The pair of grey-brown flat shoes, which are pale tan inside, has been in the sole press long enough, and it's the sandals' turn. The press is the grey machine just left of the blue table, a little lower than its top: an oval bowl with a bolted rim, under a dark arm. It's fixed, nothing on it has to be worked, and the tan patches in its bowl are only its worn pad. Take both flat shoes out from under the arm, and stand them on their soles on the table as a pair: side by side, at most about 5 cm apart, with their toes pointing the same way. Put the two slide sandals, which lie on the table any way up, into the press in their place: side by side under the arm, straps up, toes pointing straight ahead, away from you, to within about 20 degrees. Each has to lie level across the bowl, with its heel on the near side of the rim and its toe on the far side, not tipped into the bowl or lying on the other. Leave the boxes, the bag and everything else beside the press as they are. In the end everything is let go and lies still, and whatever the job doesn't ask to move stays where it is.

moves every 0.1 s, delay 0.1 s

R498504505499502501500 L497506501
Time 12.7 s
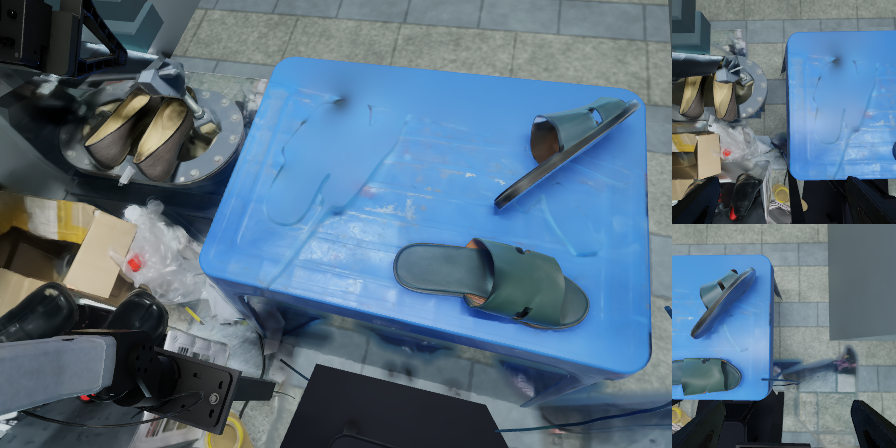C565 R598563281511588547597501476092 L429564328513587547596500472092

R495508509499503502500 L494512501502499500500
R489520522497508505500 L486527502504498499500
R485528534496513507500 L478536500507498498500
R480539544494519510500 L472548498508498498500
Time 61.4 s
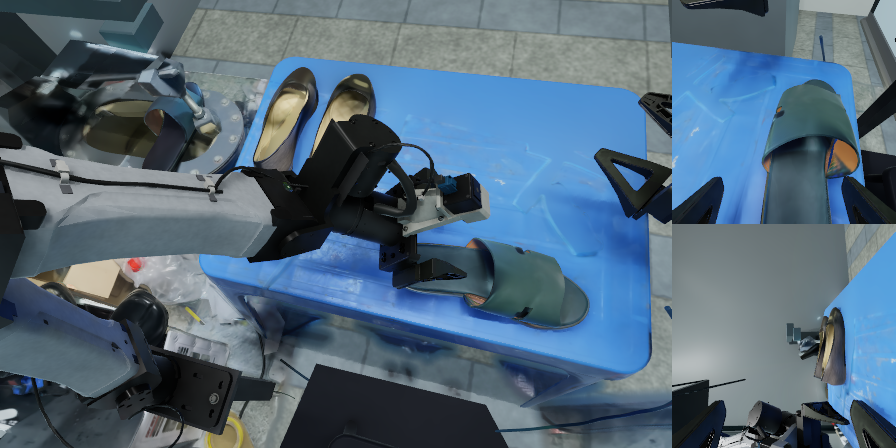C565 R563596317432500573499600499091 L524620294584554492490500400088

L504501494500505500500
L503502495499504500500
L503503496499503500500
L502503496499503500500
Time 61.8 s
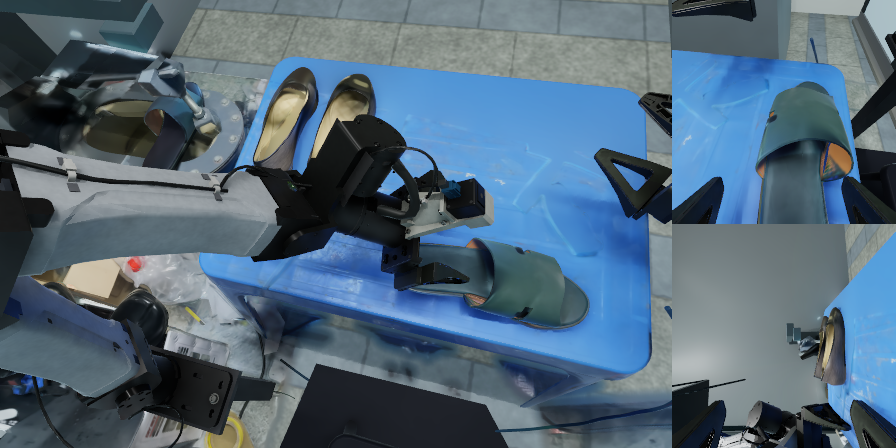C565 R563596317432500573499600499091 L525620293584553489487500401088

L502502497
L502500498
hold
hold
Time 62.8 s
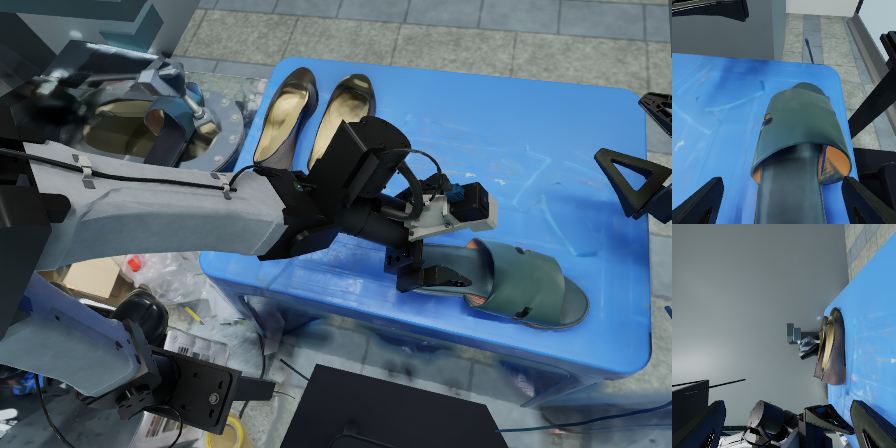C565 R563596317432500573499600499091 L527621293585552487484501401088

L491545494498499504500
L490541494497499505500
L490532495498499504500
L492518497
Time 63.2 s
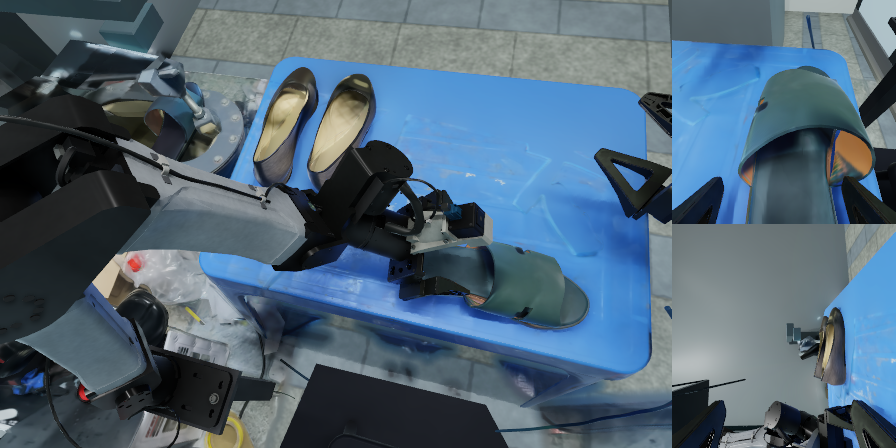C565 R563596317432500573499600499091 L527631292584552486483500401088

L492512497499499502500
L492509497
L492508497
L492509497499499503500
L492509497499499503500
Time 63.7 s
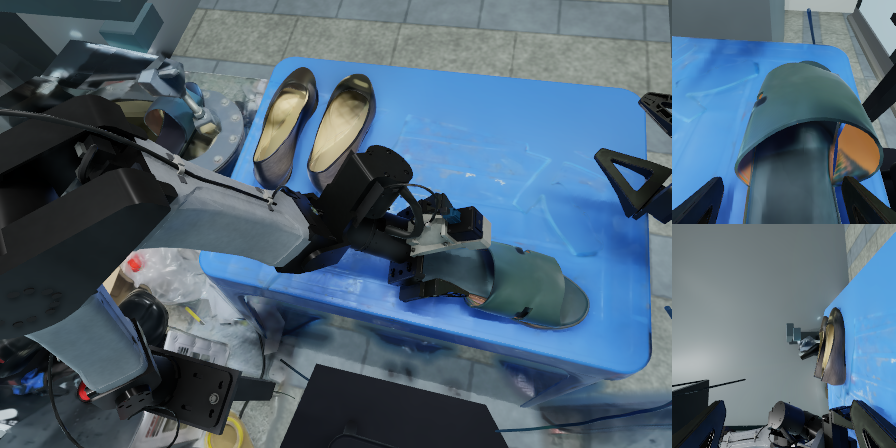C565 R563596317432500573499600499091 L527633292584552486483500401088

L493507498
L495505499
L498502500
hold
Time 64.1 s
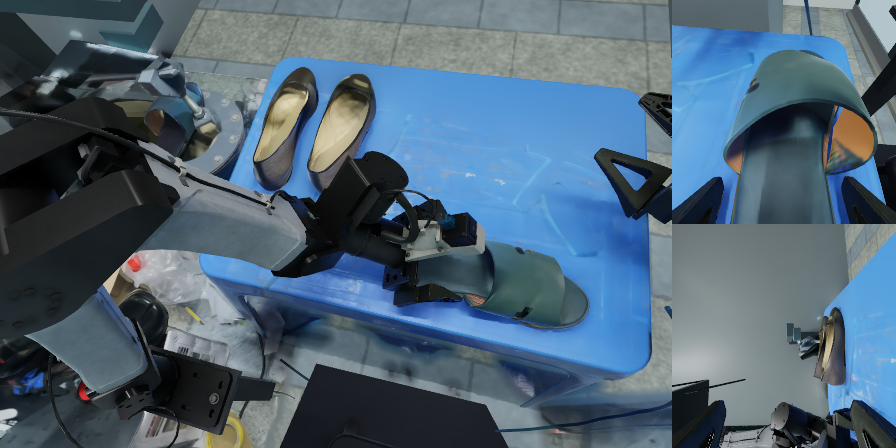C565 R563596317432500573499600499091 L525635291583553485483499401088

hold
hold
hold
hold
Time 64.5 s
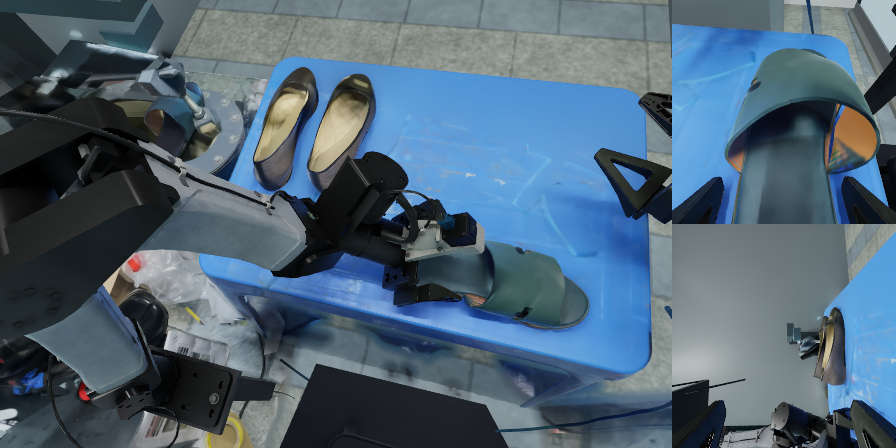C565 R563596317432500573499600499091 L525635291583554486484499401088

hold
L500501500
L500504499
L500510499
L499517499
L498519498
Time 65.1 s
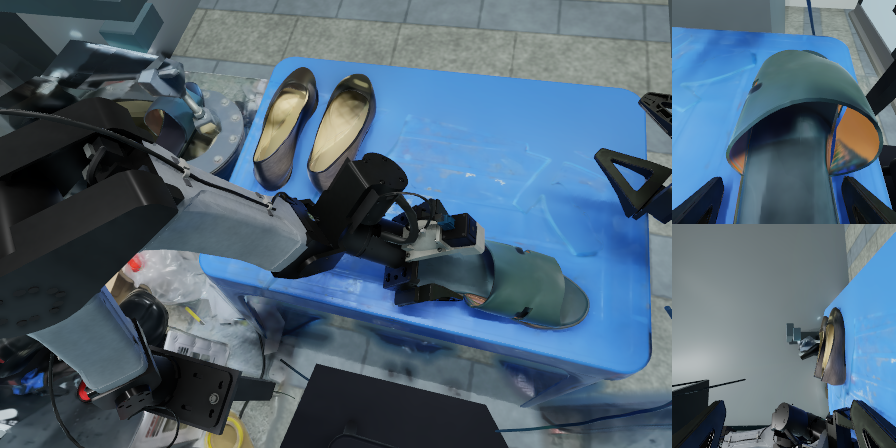C565 R563596317432500573499600499091 L526636291584553487484500401088

L498517498
L499509499
L498508498
L498508498
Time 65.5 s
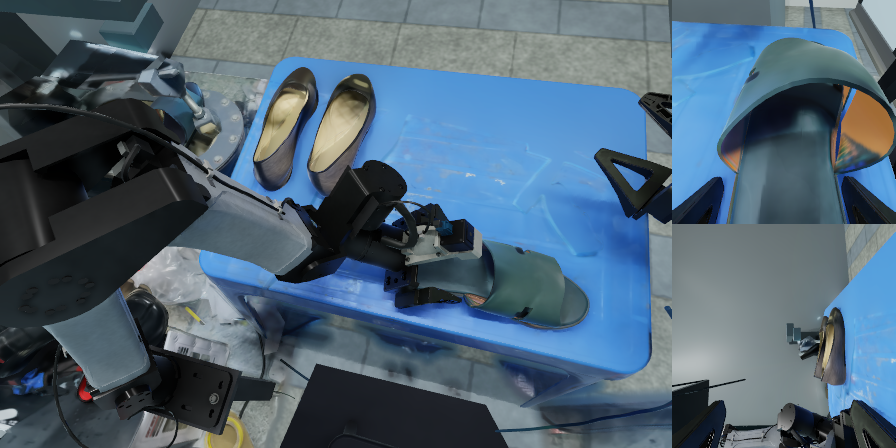C565 R563596317432500573499600499091 L526638291584552487484501401088

L498508498
L497508498
L498508498
L497508498
L497508498
L497507498
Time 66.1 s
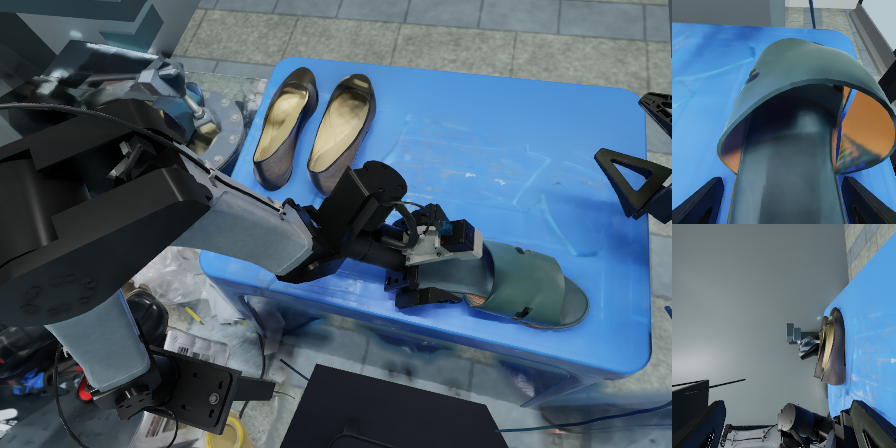C565 R563596317432500573499600499091 L526638291584552487484501401088

L497507498
L497507498
L497507498
L497507498
L497507498
L497507498
L497507498
L497507498
L498504499
L498501499
L499500499499499501460
L499500499499499501460
L498500500499499501460
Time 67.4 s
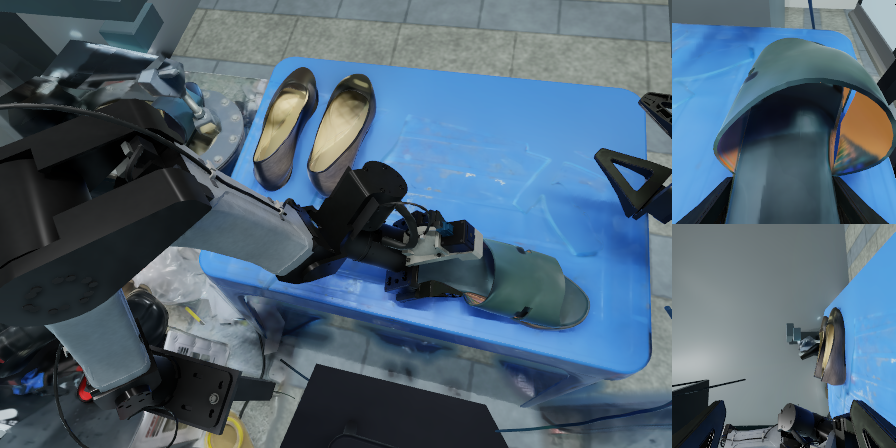C565 R563596317432500573499600499091 L526638291585552487484501401068

L498501499499500502460
L498500499499500501460
L499500500499499501460
hold
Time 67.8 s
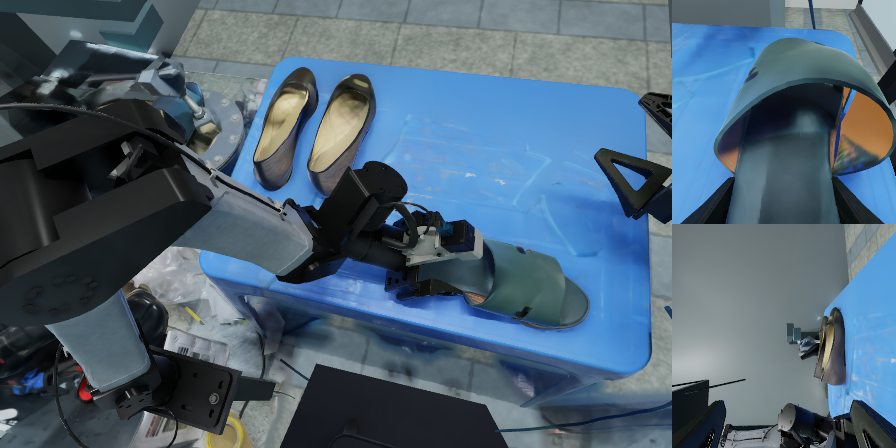C565 R563596317432500573499600499091 L526638291585552487484502401066

hold
L498496500
L498492500
L497480501
L497468502
L499457504501500497490
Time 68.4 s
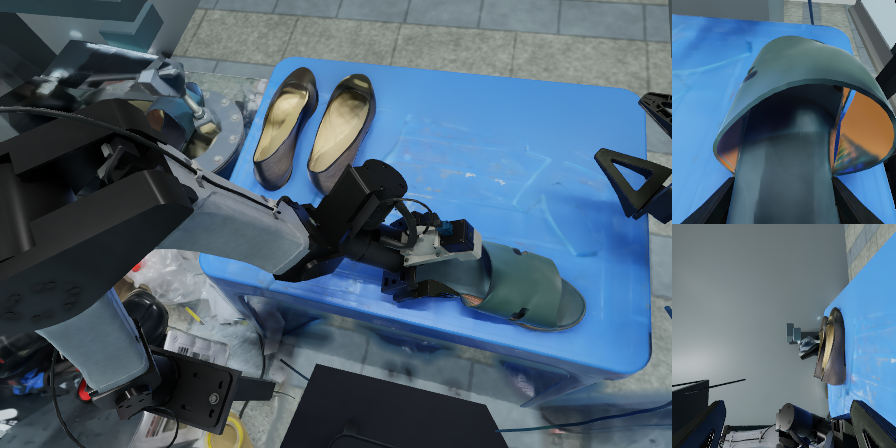C565 R563596317432500573499600499091 L524638290582555486484498401066

L503449507503500494490
L508449508505501491490
L513449511506501488490
L518451513508501486490
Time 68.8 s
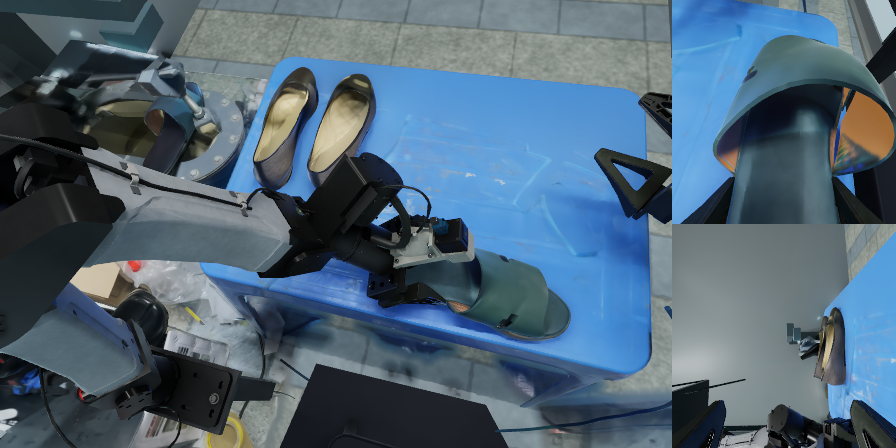C565 R563596317432500573499600499091 L519635287576562483485491402066

L520452514508501485490
L520453514508502485490
L520454513508502485490
L521453514508502485490
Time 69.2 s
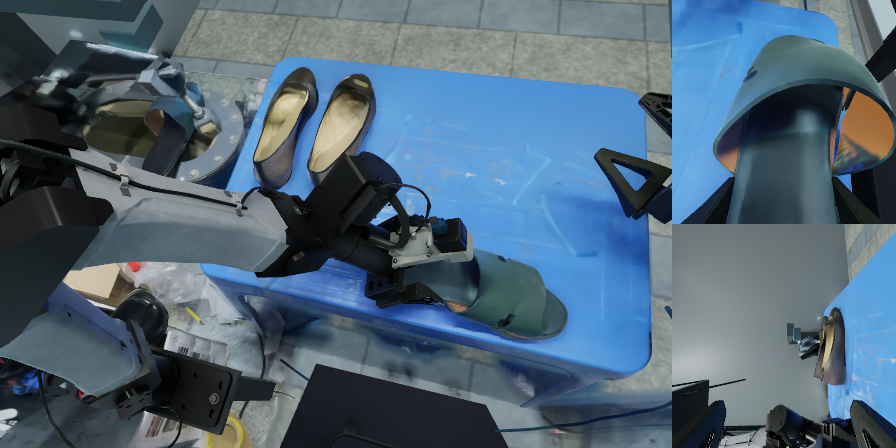C565 R563596317432500573499600499091 L518635287576563483486491401066

L521453514508502485490
L519458512507502486490
L512471507504502490490
L505488501501502495490
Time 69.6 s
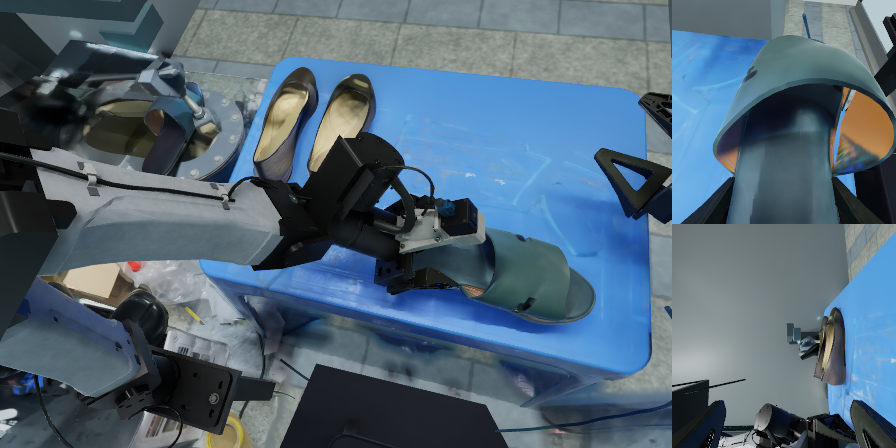C565 R563596317432500573499600499091 L523625291582556487486498401066

hold
hold
L499502499
L499503500
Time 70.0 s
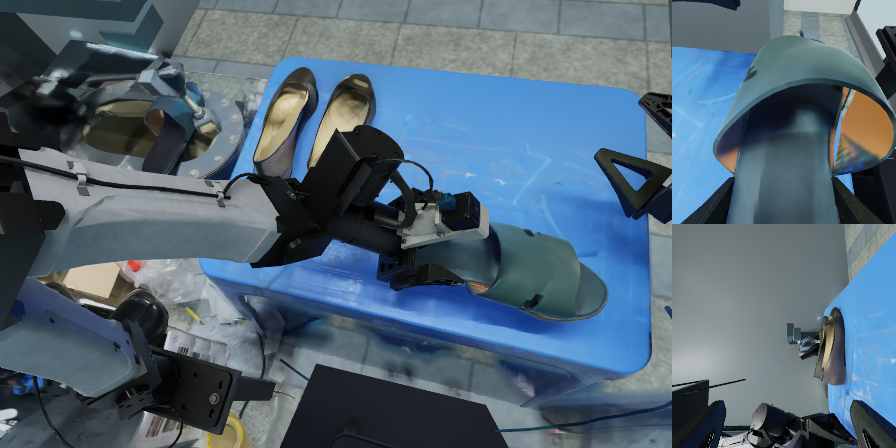C565 R563596317432500573499600499091 L524622291583553486484499401066

L499503500
L499503500
L499504500
L499504500
L499504500
L499503500
L493501503500498502490
L488498506500497502490
L473490515500492502490
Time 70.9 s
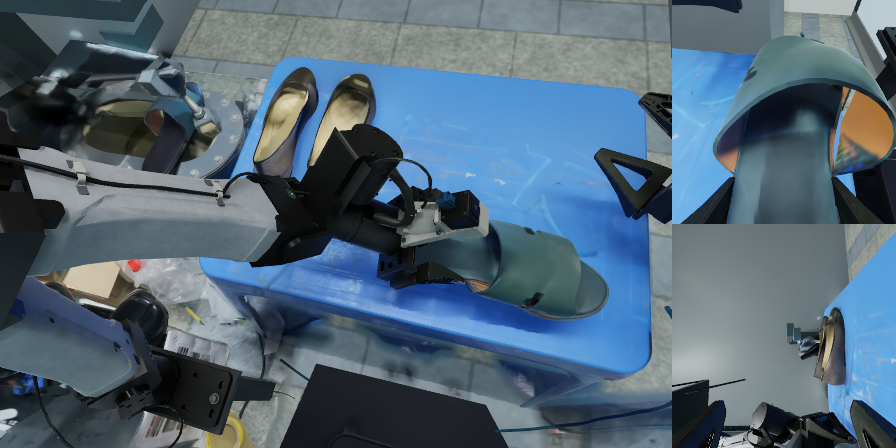C565 R563596317432500573499600499091 L524622291584553486484499401066

L461480521501489502490
L449470529501485502490
L443467534502483503490
L438470534502481503490
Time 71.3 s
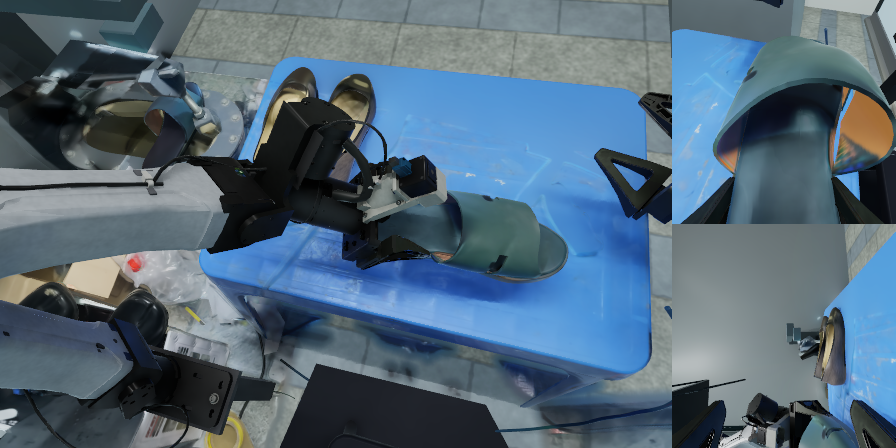C565 R563596317432500573499600499091 L511616300583556497498497400066

L436475531502480503490
L432484525501478504490
L429491521500475504490
L425498517499472505490
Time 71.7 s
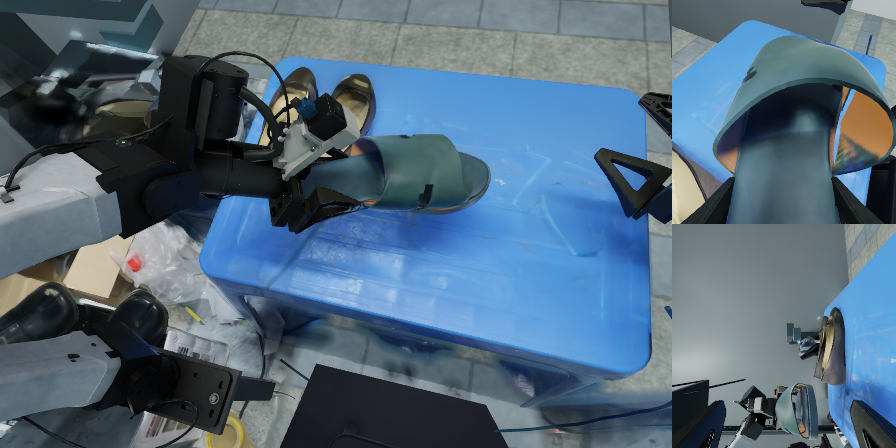C565 R563596317432500573499600499091 L488605312580558518523498403066

L423503515498470505490
L422506513497469505490
L422508513497469505490
L422508512496469505490
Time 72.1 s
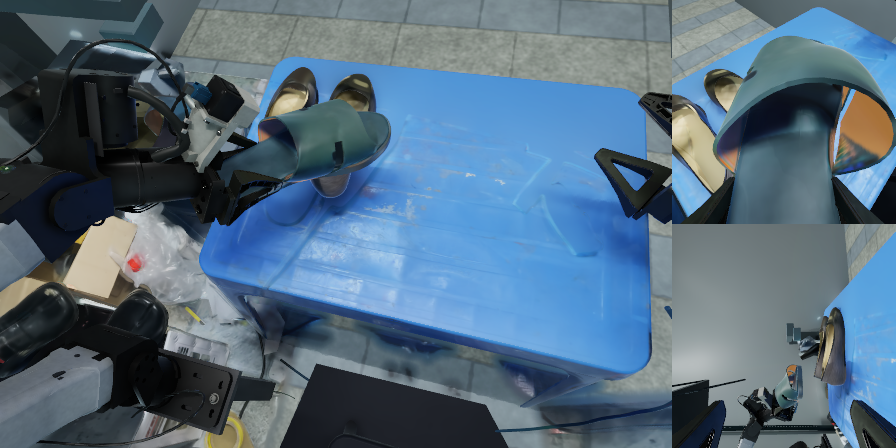C565 R563596317432500573499600499091 L462603318567560543556498417066

L423508512496470505490
L425511509497472504490
L427512508498474504490
L431519503499478503490
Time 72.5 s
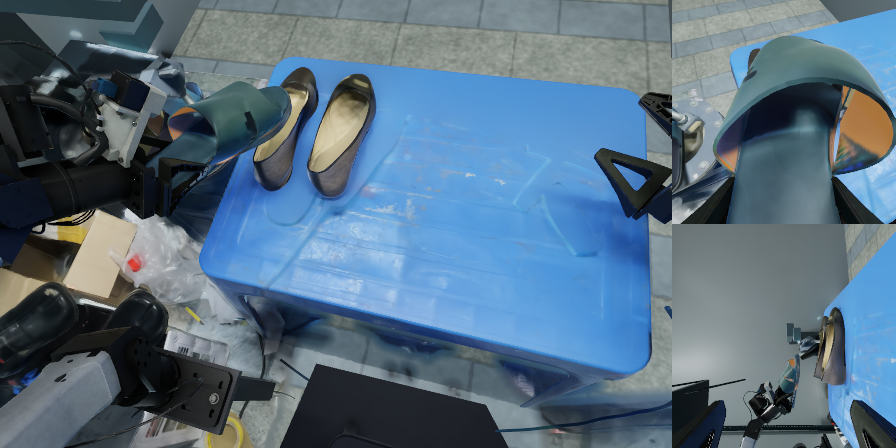C565 R563596317432500573499600499091 L434604324544563563582499443065

L437527498499482501490
L443537495500487498490
L448541493501490497490
L451542491502493495490
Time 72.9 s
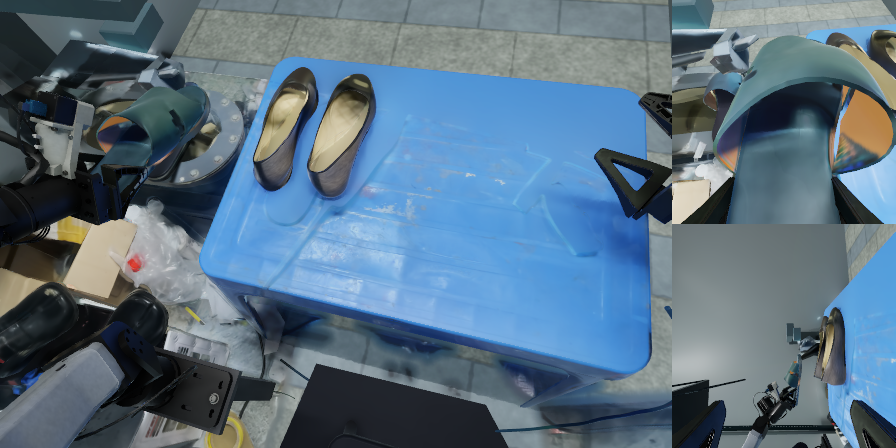C565 R563596317432500573499600499091 L408610325523562574595503468065

L454542491503494495490
L457541495504495495490
L462541498504496494490
L467542505503499493490
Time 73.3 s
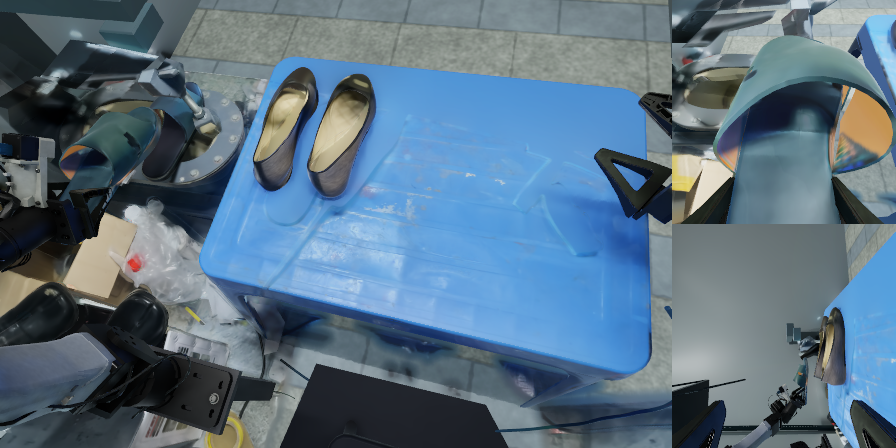C565 R563596317432500573499600499091 L387623325513559580598504482065

L470541510503501493490
L468536520503503494490
L464530526505503497490
L464530528505503497490
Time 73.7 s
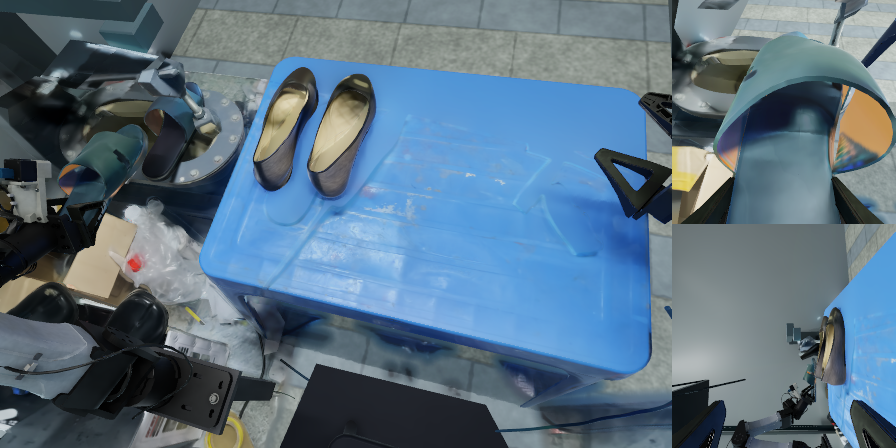C565 R563596317432500573499600499091 L374637329513557581599500484065

L466533526504503496490
L466535526504503495490
L465535526504503496490
L473532529504503496490
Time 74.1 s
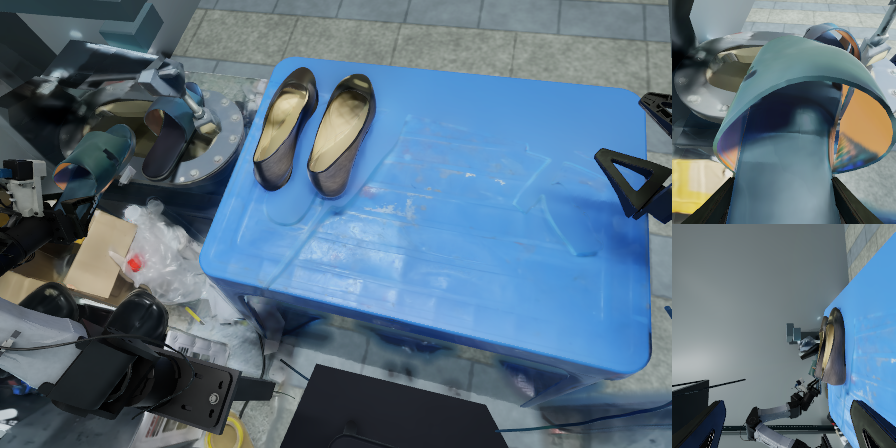C565 R563596317432500573499600499091 L359649338514554583599500483065

L480528532504503496490
L497520539503502496490
L509515545501502495490
L521512552499502493490
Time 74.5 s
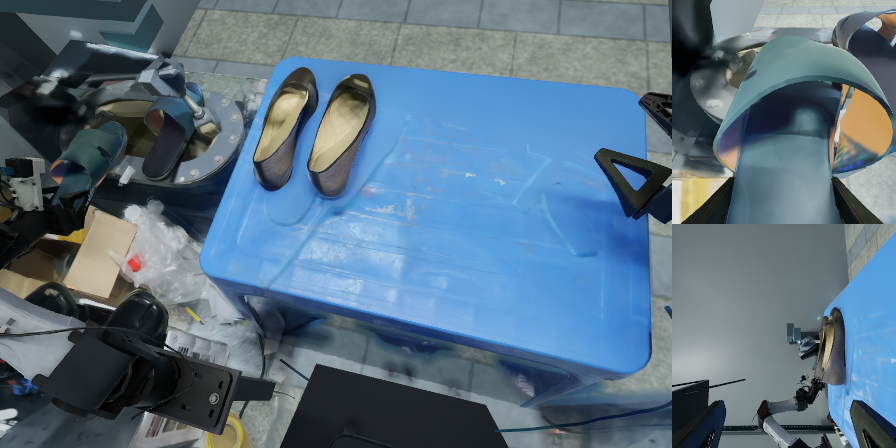C565 R563596317432500573499600499091 L349657348513550586598504482065

L520514553498500493490
L516516549497498493490
L513517547496496493490
L511518541495496494490
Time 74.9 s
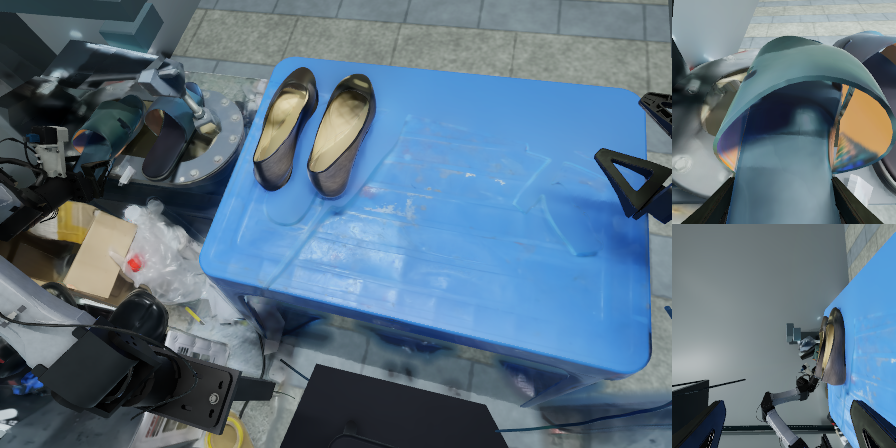C565 R563596317432500573499600499091 L355658366518548586597504478065

L510517537495496495490
L509518530494496496490
L508520526493497496490
L505521517493497497490
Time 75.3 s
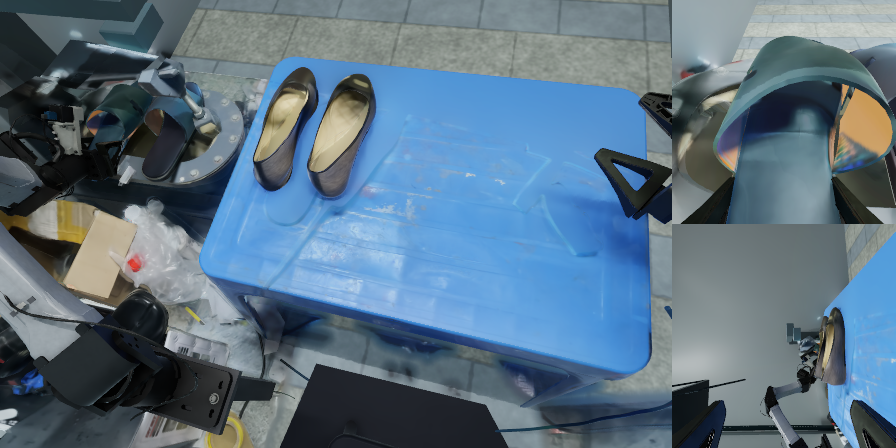C565 R563596317432500573499600499091 L357661378517549585598502479065

L503521510494497497490
L503517504495497497490
L503514502496498497490
L504511501496498497490
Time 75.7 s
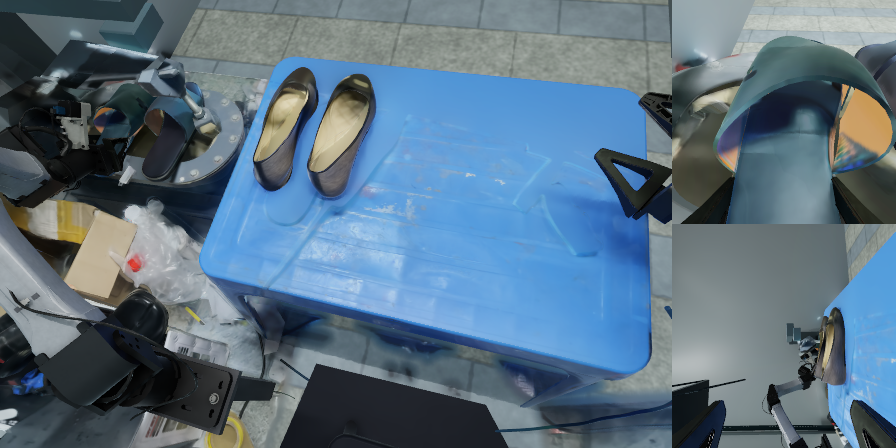C565 R563596317432500573499600499091 L357664381517552584598501480065

L505510501497499498490
L505510501497499498490
L505510501497499497490
L505508501497499498490
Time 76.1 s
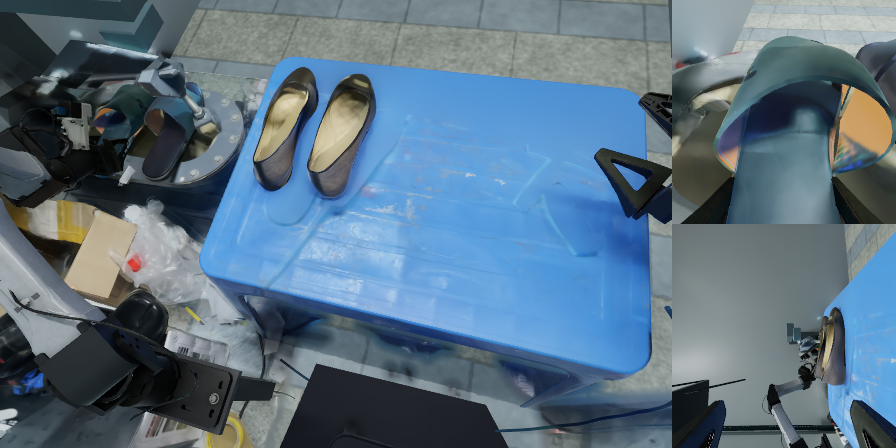C565 R563596317432500573499600499091 L357665381516553584598501481065

L504505501
L503505500
L503505500
L503504499
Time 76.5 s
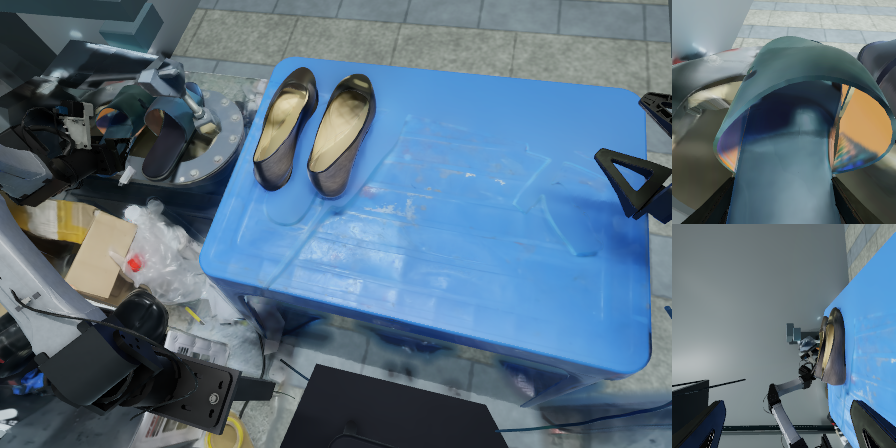C565 R563596317432500573499600499091 L357665381516553583598499481065

L502504499
L502504499
L502504499
L502504499
L502503499
L502503499
L502503499
L502503499
L502503499
L502503499
L501503499
L502503499
L502503499
L501502499
L501502499
L501502499
L501502499
L501502499
L501502499
L501502499
L501502499
L501502499
L501501499
L501501499500500499528
L501502499500500499528
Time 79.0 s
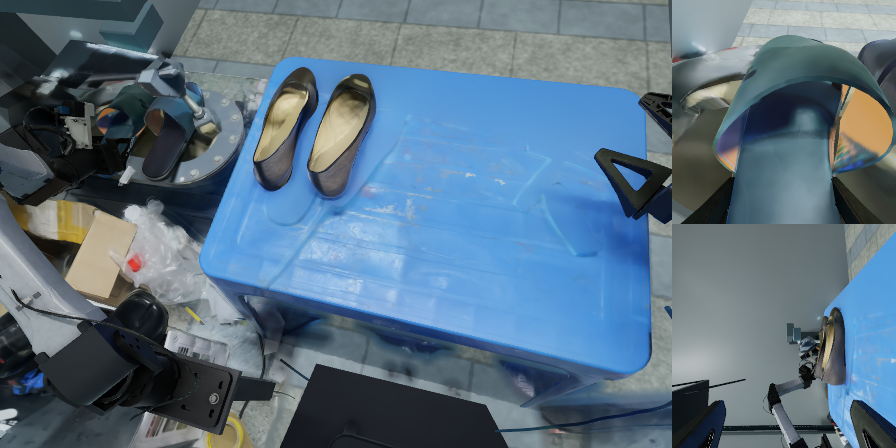C565 R563596317432500573499600499091 L357666382516554583598499482067

L501501499500500499522
L497500498
L495500497
L495500497
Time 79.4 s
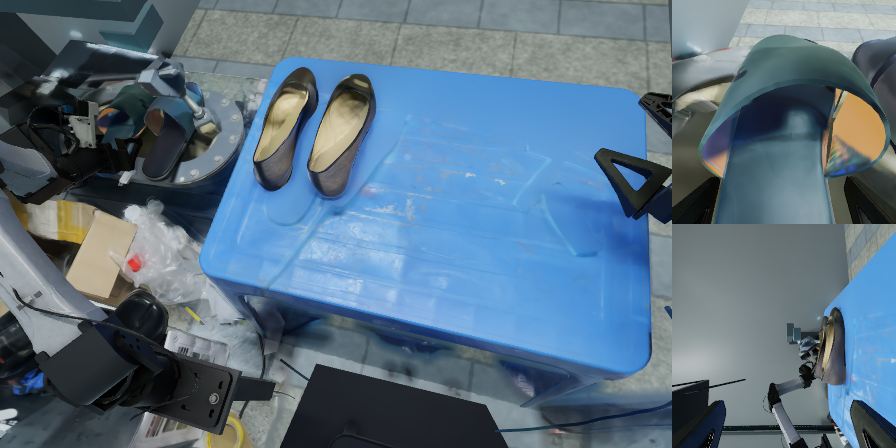C565 R563596317432500573499600499091 L359666382517554583598499480091

L495497496
L495493496
L494485493
L491477491
L490474491
L488472492
L486471490502499503500
L486470486503499504500
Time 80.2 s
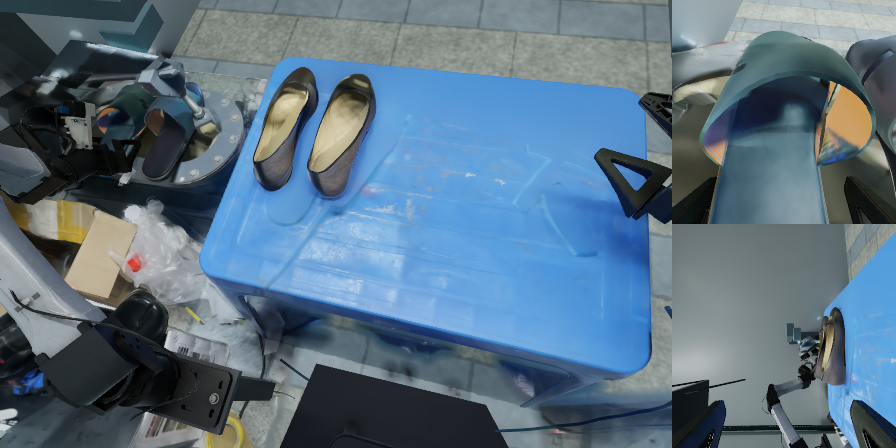C565 R563596317432500573499600499091 L360665380520556581598494480091

L483464474504499504500
L481459465504500505500
L483452456505500505500
L487443455508502508500
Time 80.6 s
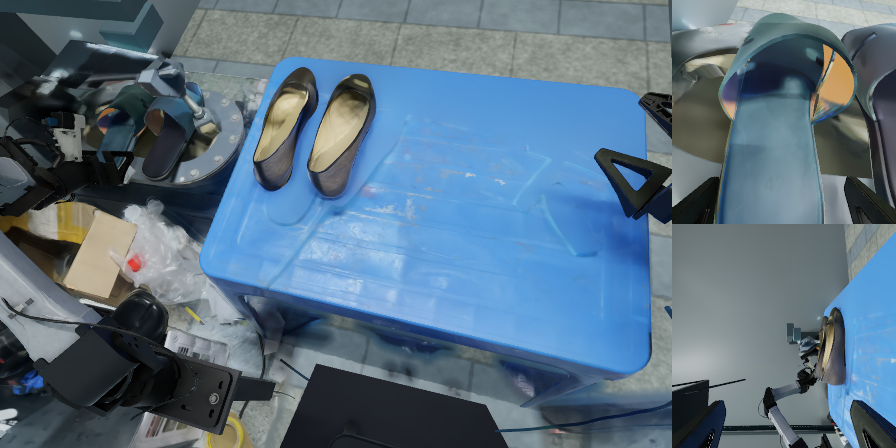C565 R563596317432500573499600499091 L358664369520558579598490483091

L494437457509503509500
L499436460510504510500
L499444472510505510500
L498454482509505510500
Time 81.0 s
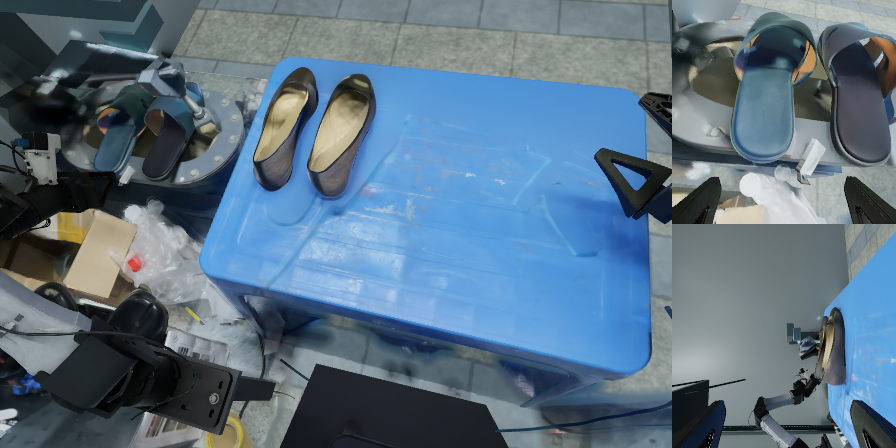C565 R563596317432500573499600499091 L359654352519559579598489485091

L496464493508504509500
L495469499508503509500
L493471502508503508500
L492471503508502508500
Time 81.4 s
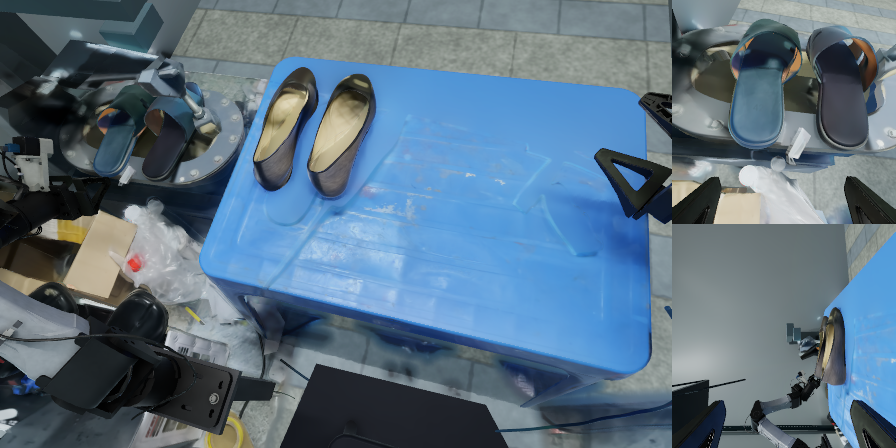C565 R563596317432500573499600499091 L360651348520558579598490483091

L491470504508502508500
L491471504507502508500
L491473504507502508500
L494481503505501505500
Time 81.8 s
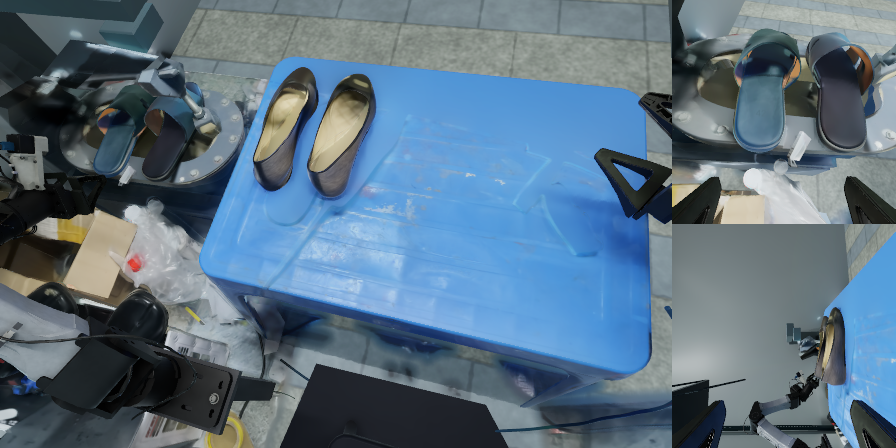C565 R563596317432500573499600499091 L359647348519556581598494482091

L497491502502501503500
hold
hold
hold
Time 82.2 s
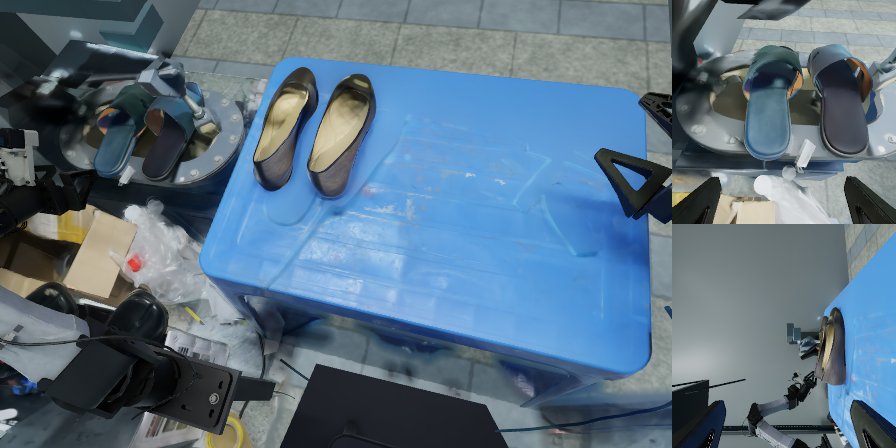C565 R563596317432500573499600499091 L358643349517554583598499480091

hold
hold
hold
hold
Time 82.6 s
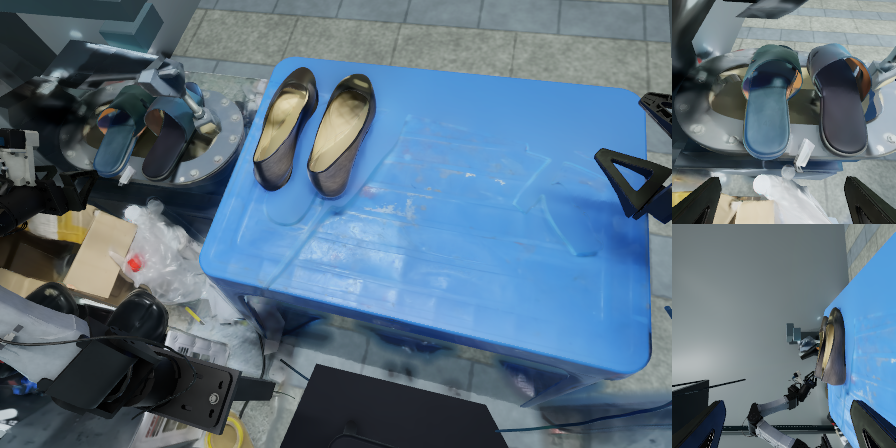C565 R563596317432500573499600499091 L358644349518554582598498480091

hold
hold
hold
hold
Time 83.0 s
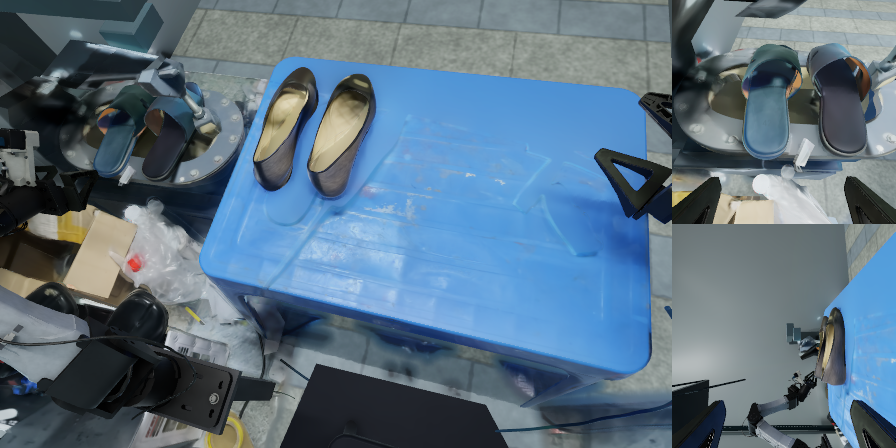C565 R563596317432500573499600499091 L358644349518554582598498480091

hold
hold
